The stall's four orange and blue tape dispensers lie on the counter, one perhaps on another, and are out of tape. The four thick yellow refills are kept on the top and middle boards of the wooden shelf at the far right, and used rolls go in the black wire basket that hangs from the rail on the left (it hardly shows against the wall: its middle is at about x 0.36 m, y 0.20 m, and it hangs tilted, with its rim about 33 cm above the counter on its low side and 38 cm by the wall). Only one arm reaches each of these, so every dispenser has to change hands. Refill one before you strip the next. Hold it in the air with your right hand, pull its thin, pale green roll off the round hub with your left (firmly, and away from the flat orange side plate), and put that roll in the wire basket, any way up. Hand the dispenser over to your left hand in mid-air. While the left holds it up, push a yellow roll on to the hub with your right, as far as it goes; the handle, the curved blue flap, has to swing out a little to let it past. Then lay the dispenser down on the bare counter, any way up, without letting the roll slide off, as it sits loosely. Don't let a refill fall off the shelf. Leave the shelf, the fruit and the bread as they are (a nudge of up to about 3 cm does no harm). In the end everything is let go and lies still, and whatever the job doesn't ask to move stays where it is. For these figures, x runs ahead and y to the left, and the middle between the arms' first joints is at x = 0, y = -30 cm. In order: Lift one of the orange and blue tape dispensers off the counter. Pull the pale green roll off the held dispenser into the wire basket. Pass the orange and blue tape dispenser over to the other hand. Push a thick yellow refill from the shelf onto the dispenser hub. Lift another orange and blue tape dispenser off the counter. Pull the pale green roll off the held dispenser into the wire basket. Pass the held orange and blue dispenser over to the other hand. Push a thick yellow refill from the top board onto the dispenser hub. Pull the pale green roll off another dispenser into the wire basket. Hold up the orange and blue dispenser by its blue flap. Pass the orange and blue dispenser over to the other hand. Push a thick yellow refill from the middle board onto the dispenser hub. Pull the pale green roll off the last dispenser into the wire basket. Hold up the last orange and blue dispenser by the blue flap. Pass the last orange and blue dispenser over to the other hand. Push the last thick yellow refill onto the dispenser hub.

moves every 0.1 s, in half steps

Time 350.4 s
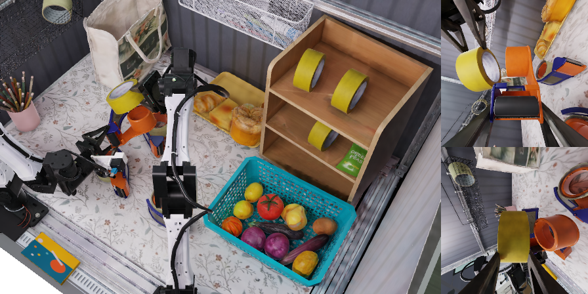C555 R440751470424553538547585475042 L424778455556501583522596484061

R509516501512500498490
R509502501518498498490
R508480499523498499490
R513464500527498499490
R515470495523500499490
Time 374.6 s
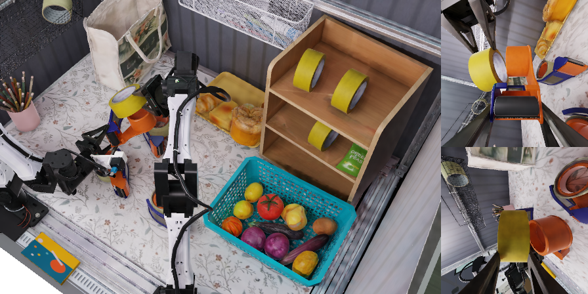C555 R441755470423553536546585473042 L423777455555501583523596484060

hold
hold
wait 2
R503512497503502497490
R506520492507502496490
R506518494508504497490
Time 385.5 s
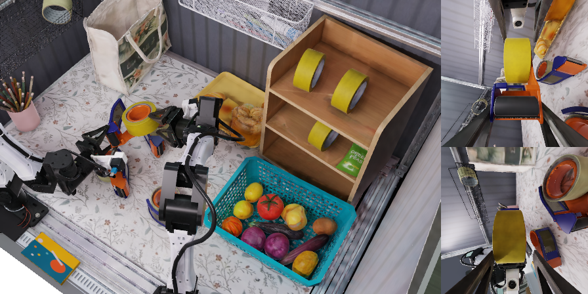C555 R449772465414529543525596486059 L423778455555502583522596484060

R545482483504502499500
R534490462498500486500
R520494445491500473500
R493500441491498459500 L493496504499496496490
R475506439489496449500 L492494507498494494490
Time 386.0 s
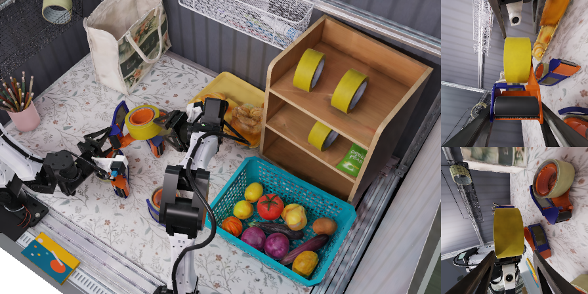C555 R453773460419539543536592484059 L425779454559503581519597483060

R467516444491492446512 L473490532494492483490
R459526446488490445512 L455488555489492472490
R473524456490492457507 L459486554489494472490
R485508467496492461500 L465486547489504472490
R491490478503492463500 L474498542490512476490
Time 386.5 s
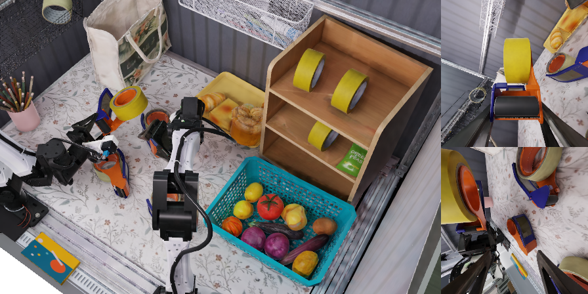C555 R446782451429562533559578480071 L416775464548498588536591482060

R487482481506490462500 L470508548489516480490
R487478485508492472500 L485512530492516488490
R483482480507488470500 L490514527487516485490
R483484480505488465500 L491524530482516483490
R484478484507488470500 L494530525481514487490
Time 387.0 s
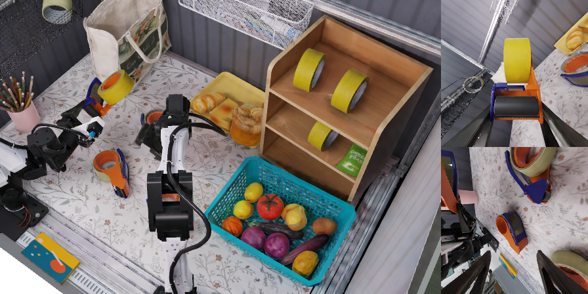C555 R443785448442577528576563485071 L406773477543494590556580479060

R479482482505484465500 L487538530476508485490
R482492478502482461500 L490546527471506482490
R479496475500478456500 L487550530466504480490
R474506473497474453500 L479552532463496476490
R477520470494472451500 L484552528462494475490
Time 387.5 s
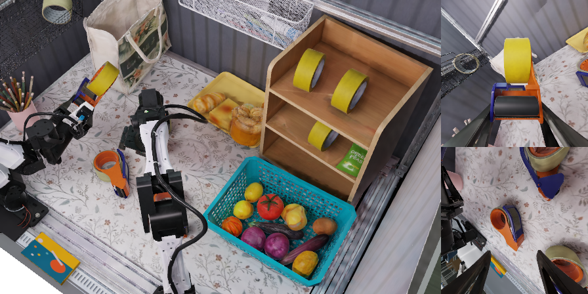C555 R437785444458588522590543498071 L398778484534501594572565474060

R482522470492472450500 L488550527461492473490
R484520470491470453500 L489546529463488472490
R484514471491468453500 L489540531465484470490
R485514467489466455500 L487540532467480469490
R484516463487466456500 L483546533467478469490
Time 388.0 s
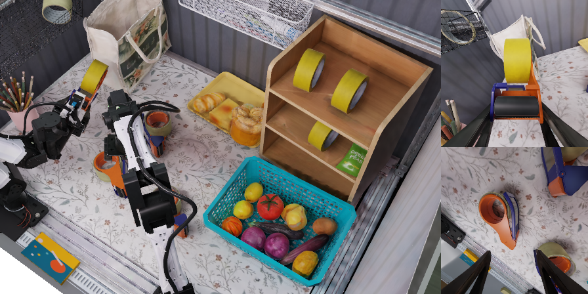C555 R431791439480597511597518518071 L394783490522512597588541475061

R483516461486464458500 L479554532467476471490
R483516461484462459500 L475558532467474471490
R486514463486464463500 L478558528471474470490
R490512463485466467500 L479558526475474468490
R503504470488478477500 L485562520480478471490
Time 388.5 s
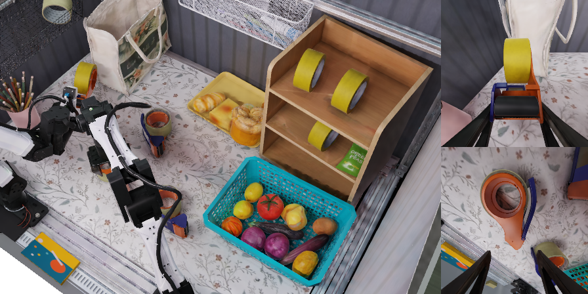C555 R424796435498600502592501539071 L389792496509524597598516487061

R510496478492488484500 L488562515483482474490
R516490484494496489500 L495542510490488482490
R513488489497498492500 L500530506497492484490
R510488492498498494500 L503524503500496487490
R510490492 L503530501499496492490
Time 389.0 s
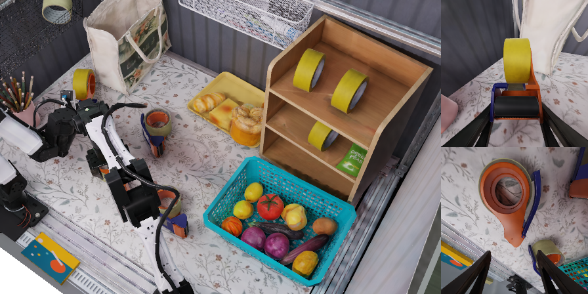C555 R425796433502600500590498543071 L389799498505528596600503494061

R506492494 L497530499
R504496494 L494526496
R503498495 L494526494497500503490
L494528494497500503490
L493534492495500504490
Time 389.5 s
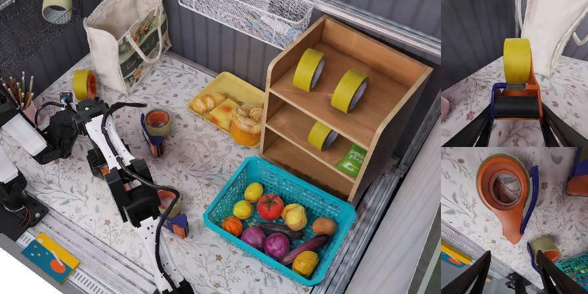C555 R427795432504600499590497543071 L389801499505526596600496496061

L493536492494500506490
L493530492494500506490
L493522492494500508490
L493520492495502510490
L493520492496502512490
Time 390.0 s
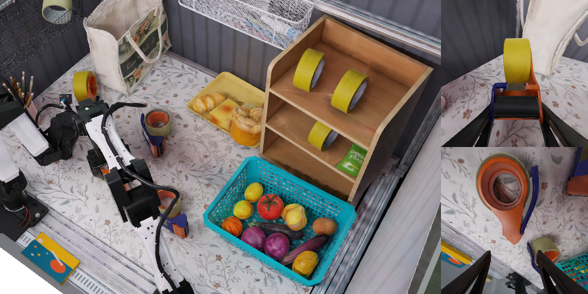C555 R426795432504600499590497543071 L390803499505526596600492497061

L492522490494502513490
L491524490492502515490
L492520490494502513490
L494518494494502513490
L496516495495502510490
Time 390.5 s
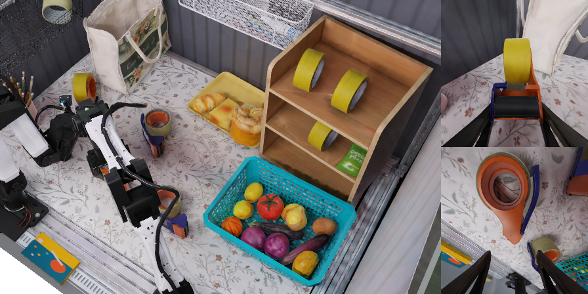C555 R426795432504600499590497543071 L389804498505527596600494497061

L497512497496500508490
L499508496497500505490
R499496503 L497504499
R499496503
R499496503
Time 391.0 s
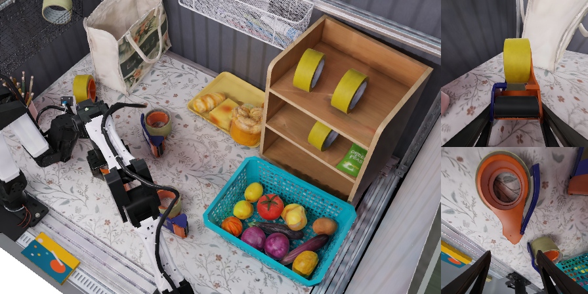C555 R427796432505600499590496543071 L388806498504529596600498497061

R499496503
R495526510 L500498500500500500521
R493554517504500501500 L500498500500500500521
R494554515 L500498500500500500519
R499560515 L504504499
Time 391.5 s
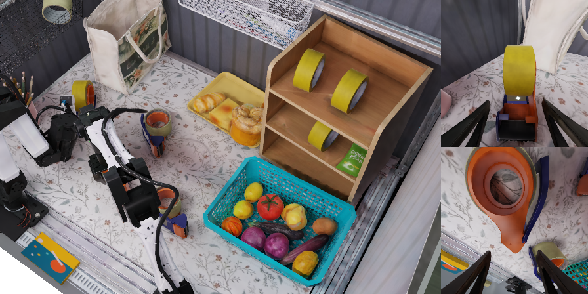C555 R426802432505600499590496543071 L388805498502527596600497498080

R502558520507502502500 L504506499
R505562515 L505502484
R507556515 L506496468496504499500
R502528512504500501500 L505484456496504499500
R500510506 L496484455494502502500
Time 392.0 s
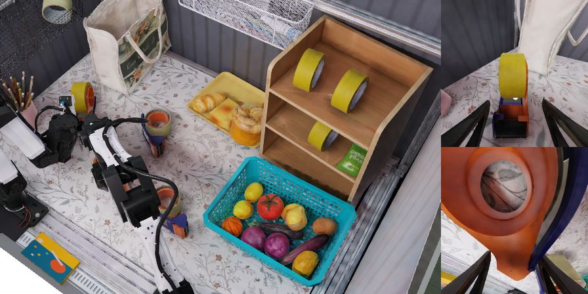C555 R426811432504600499590496543071 L390799495506524597600494495080

R502502499499498498500 L487492460492498507500
R505500496 L483510468489496510500
R508500497 L484518471487496513500
R508500497 L484518476487498513500
R508500497 L489512478489498510500
